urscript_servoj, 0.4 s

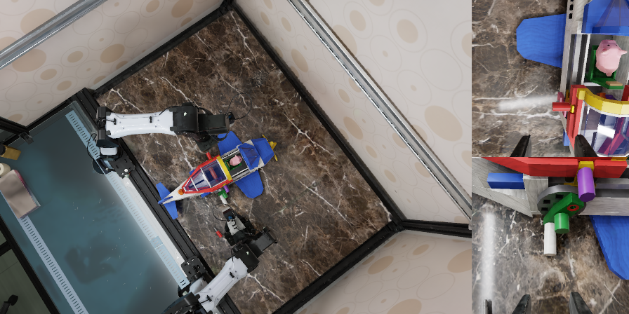R joints 4 79 40 -39 -43 -76, 232 -176 96, 10 70 -71, 99 -13 2, 31. L joints -33 110 111 -82 4 -29, 324 85 210, 9 -13 -99, -9 -99 12, 34. Camera 262 -157 1346, 9 12 -99, 81 -59 0
servoj([0.0673, 1.3811, 0.7056, -0.6737, -0.7441, -1.3182]) # right
rq_move(170) # right
servoj([-0.5779, 1.9172, 1.9372, -1.4348, 0.0611, -0.4989]) # left
rq_move(162) # left

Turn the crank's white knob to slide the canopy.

servoj([0.1170, 1.4100, 0.6694, -0.5630, -0.7324, -1.2501]) # right
rq_move(173) # right
servoj([-0.5126, 1.7045, 1.7208, -1.2533, 0.3384, -0.4369]) # left
rq_move(161) # left
